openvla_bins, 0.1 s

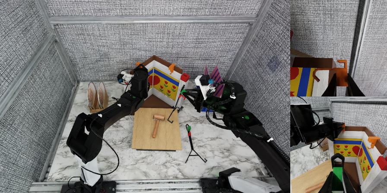R 181 -16 694, -77 -35 54, 63 -59 50, 16. L -20 -152 823, -2 -76 65, -6 -65 -76, 17. Camera 873, 0 -65 -76

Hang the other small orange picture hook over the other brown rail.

128 128 128 128 128 128 0 128 128 129 127 127 128 6
